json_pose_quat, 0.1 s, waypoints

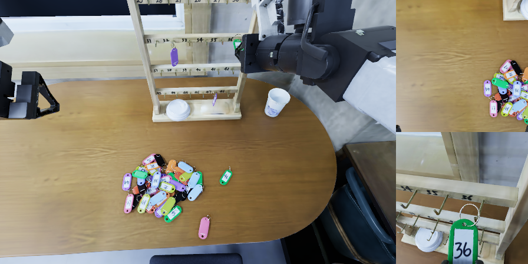R 439 -106 290, 80 32 -51, 29 -95 -14, 20. L 269 273 310, 46 0 -89, 0 -100 0, 93. Camera 55 3 548, 56 -2 -83, -2 -100 1
{"right": {"position": [0.439, -0.106, 0.290], "rotation": [0.132, -0.865, -0.094, -0.475], "gripper": 0.020}, "left": {"position": [0.269, 0.273, 0.310], "rotation": [0.002, 0.971, 0.001, 0.237], "gripper": 0.093}}

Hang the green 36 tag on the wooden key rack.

{"right": {"position": [0.439, -0.108, 0.276], "rotation": [0.134, -0.866, -0.092, -0.472], "gripper": 0.016}}
